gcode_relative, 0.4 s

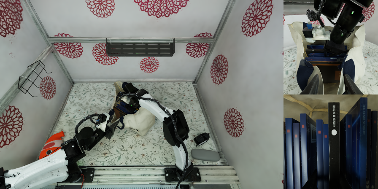R 380 2 136, 33 27 -91, 79 -60 11, 30. L 235 85 219, 81 -57 -17, -58 -82 -1, 44. Camera -127 -68 881, 64 -1 -77, -1 -100 0

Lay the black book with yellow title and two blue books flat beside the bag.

T1 G91 G1 X-9.1 Y1.9 Z31.4 A1.2 B2.6 C4.5 S0.0
T2 G91 G1 X0.0 Y0.0 Z0.0 A0.1 B0.0 C0.2 S0.0
